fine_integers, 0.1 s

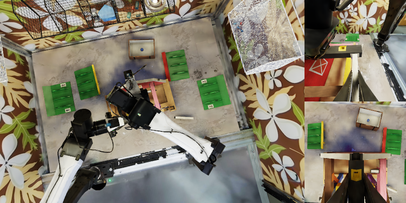R 350 -19 216, 44 2 -90, 5 -100 0, 28. L 243 36 211, 4 -93 -36, -100 -5 1, 11. Camera 248 -70 867, 8 -2 -100, -21 -98 0
34956,-1927,21574,-30511,-785,-7114,2787,24259,3645,21139,15220,-14402,10241,1144

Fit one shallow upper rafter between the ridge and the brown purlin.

34957,-1917,21568,-30506,-755,-7116,0,24303,3436,21139,15141,-14400,10351,0
